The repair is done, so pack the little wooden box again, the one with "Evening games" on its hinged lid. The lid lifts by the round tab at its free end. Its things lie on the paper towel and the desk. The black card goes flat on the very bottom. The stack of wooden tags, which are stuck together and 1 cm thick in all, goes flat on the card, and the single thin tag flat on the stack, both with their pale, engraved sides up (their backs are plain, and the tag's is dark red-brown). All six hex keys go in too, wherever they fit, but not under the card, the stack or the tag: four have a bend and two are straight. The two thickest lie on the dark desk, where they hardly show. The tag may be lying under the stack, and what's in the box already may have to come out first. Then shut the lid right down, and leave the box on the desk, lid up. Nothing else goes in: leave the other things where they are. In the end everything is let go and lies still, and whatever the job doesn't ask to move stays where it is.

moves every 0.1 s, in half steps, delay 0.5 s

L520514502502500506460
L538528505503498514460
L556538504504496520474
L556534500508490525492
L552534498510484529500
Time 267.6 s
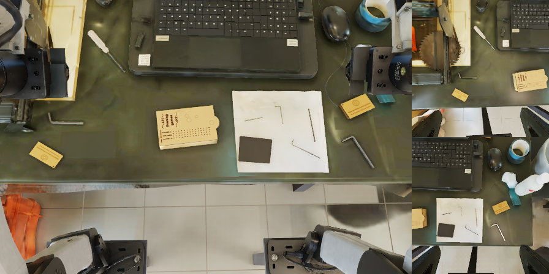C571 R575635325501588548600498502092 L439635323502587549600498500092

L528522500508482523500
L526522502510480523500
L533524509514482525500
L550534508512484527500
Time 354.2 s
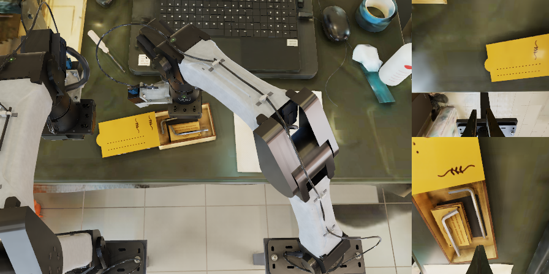C571 R496696332501600500499500600000 L443681313500600500600500502012

R556458500507528509525
R580476500504542506525
R564478505504538504515
R562474505504542504500
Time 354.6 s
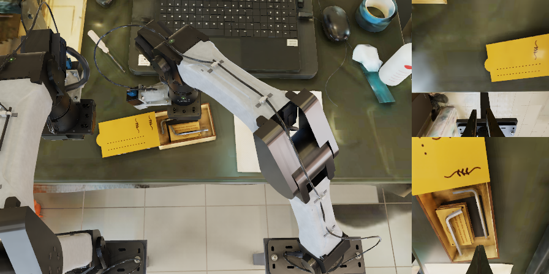C571 R496694332500600501498499600000 L443681313500600500600500502012

R566472503504546504500
R580474500502552504500
R586472504504556506500
R584474502504558506500
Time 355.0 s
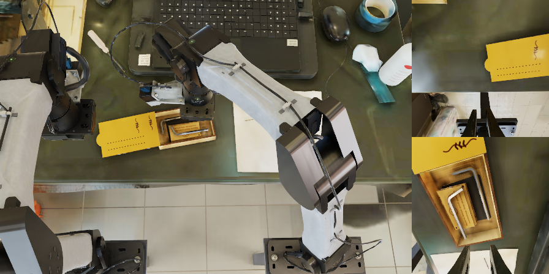C571 R504692330499600502508498600025 L443681313500600500600500502012

R582476500504558504500
R582478500504558504500
R582478500504558504500
R582480500504558504500
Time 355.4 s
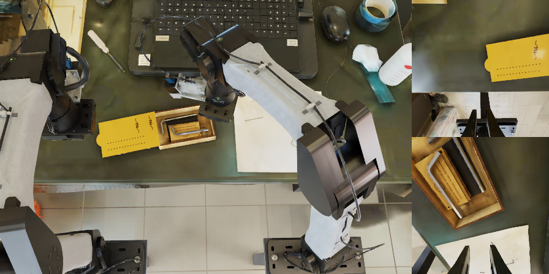C571 R516692329501600500530499595025 L443681313500600500600500502012

R582480500504556502500
R580480498504556502500
R582480498504556502500
R585482496504556500500
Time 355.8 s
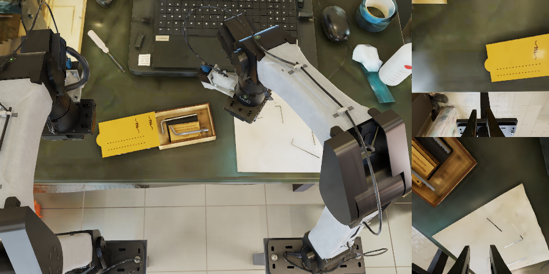C571 R530691329502600499555500583025 L443681313500600500600500502012

R585482496506556500500
R585484494506556500500
R581482494506554502500
R556482498506540502500
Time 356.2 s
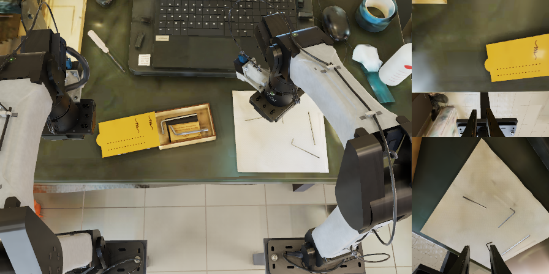C571 R544691328502600497577501564025 L443681313500600500600500502012

R538498499508534501500
R528510500506530500500
R530514498506530500500
R528510500506526500500
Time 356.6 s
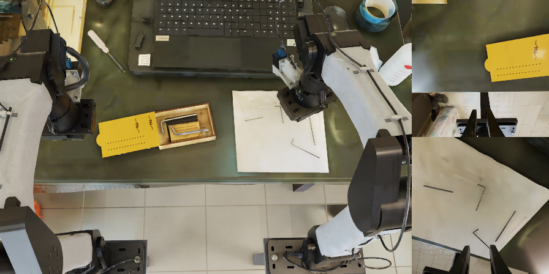C571 R558691327501600496592501540025 L443681313500600500600500502012

R518504499504518500500
R512502499504516500500
R510504503504514500500
R510508501504514502500
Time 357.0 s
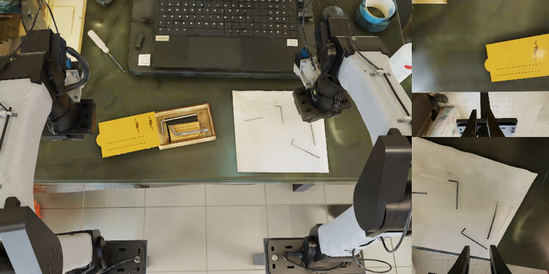C571 R565693327501600497597500525025 L443681313500600500600500502012

R510510501502514502500
R510512499502514502500
R510512501502512500500
R508510499500510500500
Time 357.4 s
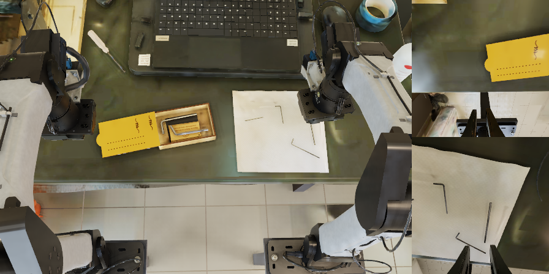C571 R567696327501600498598500518025 L443681313500600500600500502012

R506504498500508500500
R506502500500508502500
R506502500500508502500
R504500500500506502500
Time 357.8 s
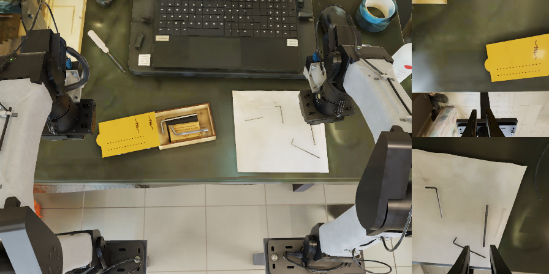C571 R568698327501600499599499514025 L443681313500600500600500502012

R504500500500506500500
R504500500500506500500
R504500500500506500500
R504500500500506502500
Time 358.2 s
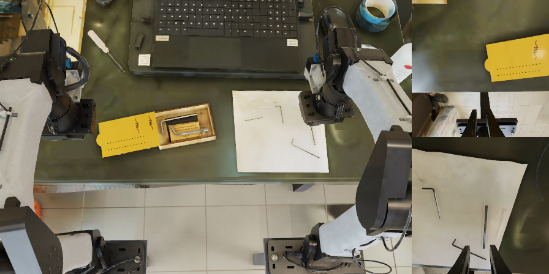C571 R568699327501600499599499512025 L443681313500600500600500502012

hold
hold
R504500500
R504500500
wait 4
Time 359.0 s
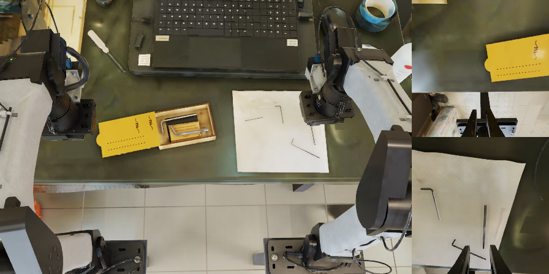C571 R568699327501600499599499511025 L443681313500600500600500502012

hold
R500520500
R500536498
R501544492
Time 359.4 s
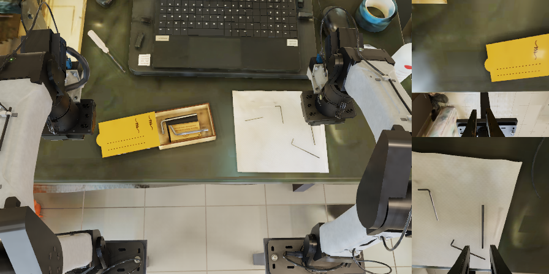C571 R569699327501600499600500509025 L443681313500600500600500502012

R501538488
R500530494
R500518496
R500516494496496500500
R501516492
R500516494496498500500
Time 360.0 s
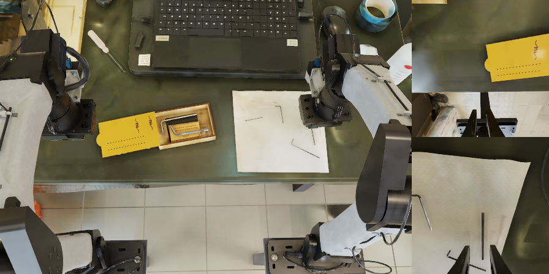C571 R569704327500600499600500509025 L443681313500600500600500502012

R499514492494498500500
R499518490492498499500
R499524488490496499500
R499528486490496501500
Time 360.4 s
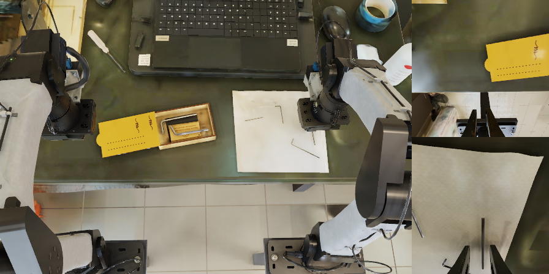C571 R569707326500600498600500509025 L443681313500600500600500502012

R499528486490496501500
R499528486490498501500
R499528486490498499476
R499526486490498499476
R497526484488496501493
R497526482488496501500
R497526482488496501500
R497526482488498501500
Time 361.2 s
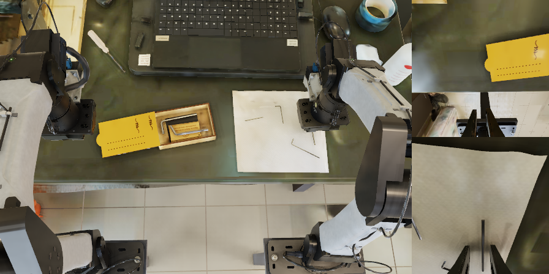C571 R569708326500600498600500509016 L443681313500600500600500502012

R497526482488498501499
R497526482488498501499
R497526482488496501499
R497526482488496501499
R497526482488496501499
R497526482488498501499
R497526482488498501499
R497526482488498501499
R499512490494496500499
R498500496498496500499
R500482502504496500499
R500462506510498499499
R501446510516498499499
R501432516522498498499
R495420516518492497499
R491418511512486497499
R460412519512474497499
R432406525512464497499
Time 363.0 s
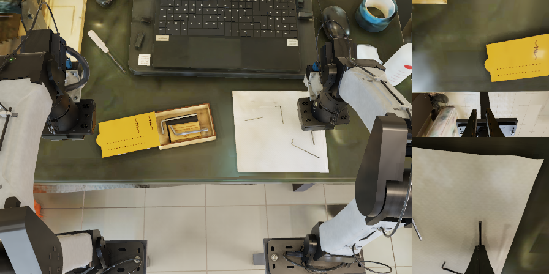C571 R569707327500600499600500509002 L443681313500600500600500502012

R410424523512452497499
R408446523512448497499
R441464514508460497499
R441470512506458494499
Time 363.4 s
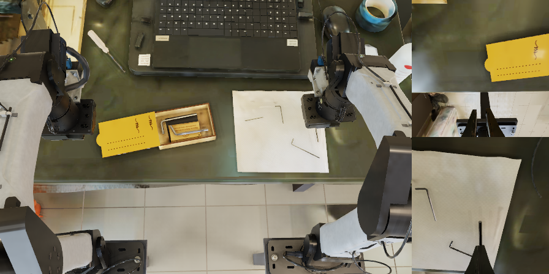C571 R569698326500600502600499510002 L443681313500600500600500502012

R431476511504454494499
R443482512502462496499
R441486510502458496499
R433486511500452496499
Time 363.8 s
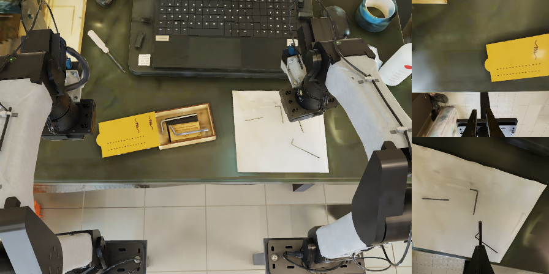C571 R555690328500600503595499531002 L443681313500600500600500502012

R445484510502460496499
R439486509502456496499
R431484509502452496499
R441486510502460496499
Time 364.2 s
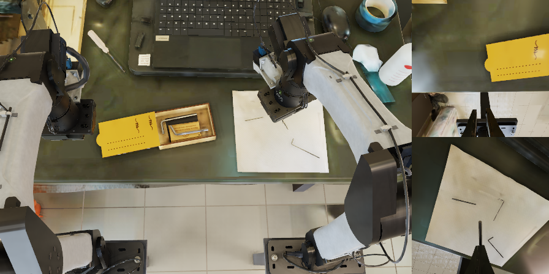C571 R545689329500600503588499548002 L443681313500600500600500502012

R437486509502458496499
R431484509502452498499
R441486510504460498499
R435486507502456498499
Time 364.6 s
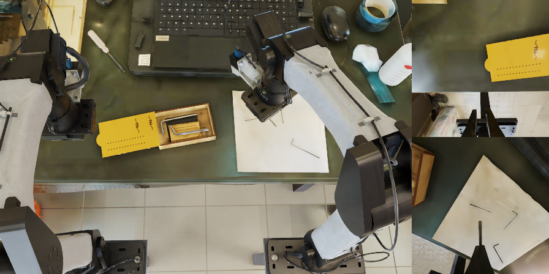C571 R536688329500600501577499563002 L443681312500600500600500502012

R429486507500452498499
R439486507502460500499
R435488505502456500499
R427486505502450500499
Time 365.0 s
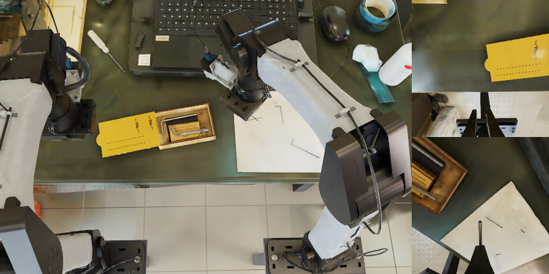C571 R526688330500600500563500577002 L443681312500600500600500502012

R437486505504458500499
R432488501504454500499
R432486503502454500499
R437488505504460500499
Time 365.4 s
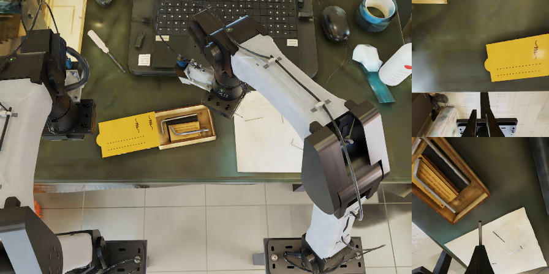C571 R516688331501600499548500588002 L443681312500600500600500502012

R448506500504460500499
R460516501502464500499
R464518501502464500499
R462516505504468500499
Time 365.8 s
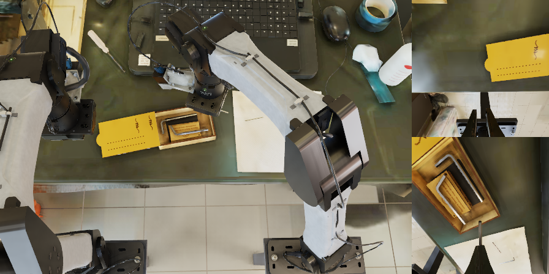C571 R507688331501600499530501595002 L443681312500600500600500502012

R468512504506472502499
R472508504506478502499
R480508502504482502499
R484514499502482500499
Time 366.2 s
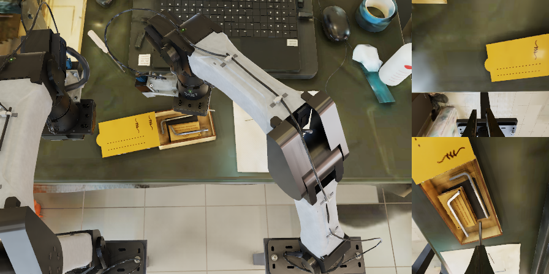C571 R500690331502600498515502599002 L443681312500600500600500502012

R484516499502482500499
R486518495502484498499
R491518491500486498499
R493514489500488496499
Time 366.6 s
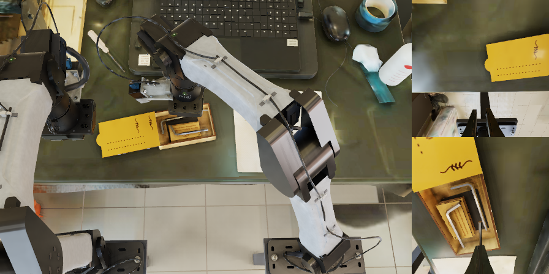C571 R497693332502600499506501600002 L443681312500600500600500502012

R495510492500488496499
R493508491500490498499
R495506492500490498499
R495506492500490498499
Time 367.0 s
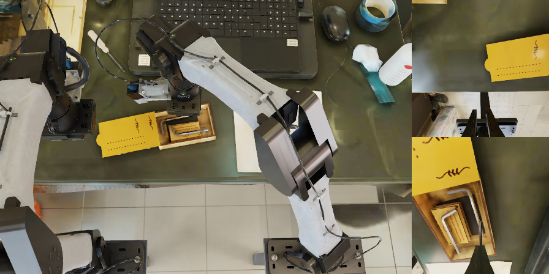C571 R496695333500600500502500600002 L443681312500600500600500502012

R495506492500490498499
R493506491500490498499
R493504491500492498499
R493504491500492498499
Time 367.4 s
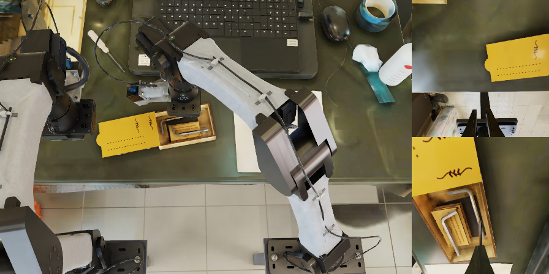C571 R496695333501600500501500600002 L443681312500600500600500502012

R492504493500492498499
R492504493500492498499
R492504493500492498499
R492504493500492498499
R492504493500492498499
R494502494500492498499
R496500498502494498499
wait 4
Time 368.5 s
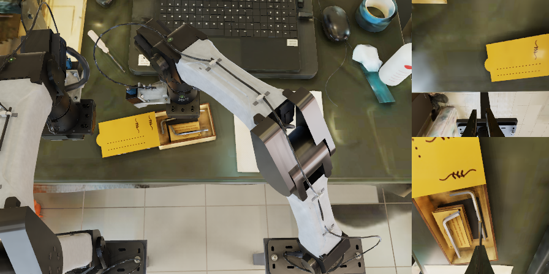C571 R495696332501600499499501600002 L443681312500600500600500502012

R508510503500488500499
R514522503500478500499
R516530501500480498499
R514528499500486498499
R510520501500494500499
R510516501
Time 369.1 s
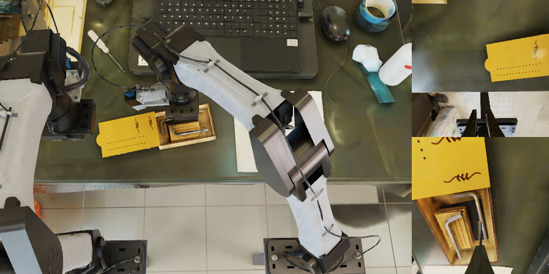C571 R494696332501600500496500600002 L443681312500600500600500502012

R508512503
R508510503
R508508503
R508508501
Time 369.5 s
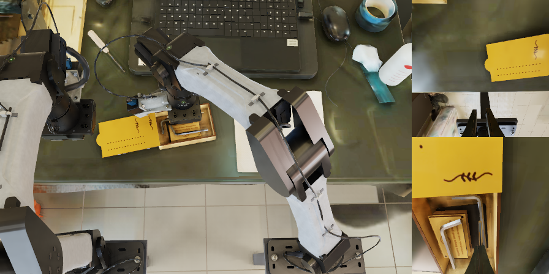C571 R495701331501600500487500599002 L443681312500600500600500502012

R508506503498502498514
R508506503498502498508
R508504503
R508502503
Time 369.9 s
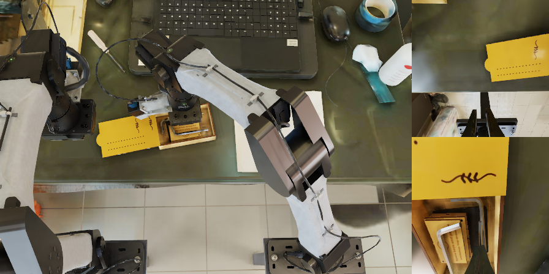C571 R495703331501600500485500599002 L443681312500600500600500502012

R508500503
R508500503
R508500503
R506480504504502502500
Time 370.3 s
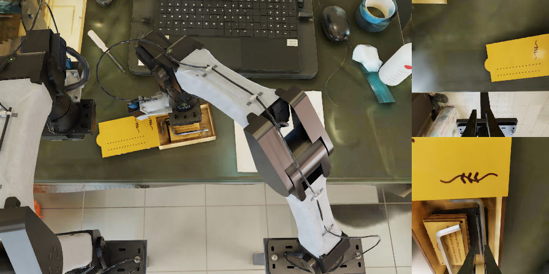C571 R495703331501600500485500599010 L443681312500600500600500502012

R503458508508502507500
R501442508509502509500
R499426510513502511500
R518414505513504511500
R536410501511508511500
R563424493508514507516
R581444484504520504516
R590456479500522502508
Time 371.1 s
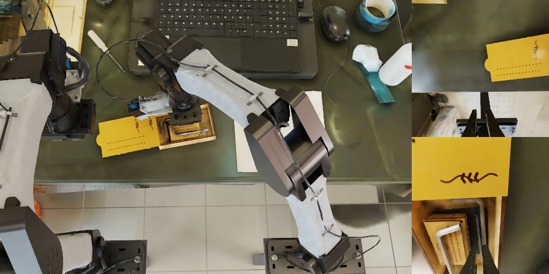C571 R495702331501600501485500599009 L443681312500600500600500502012

R563466485502518502500
R561470485502518502500
R572478479502522502500
R588480477500526502500
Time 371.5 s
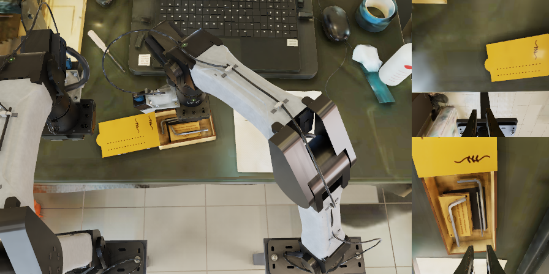C571 R500693331497600504489495599020 L443681312500600500600500502012

R567476487502524504500
R563476489504522504500
R570482481502524502500
R584484476502528502500
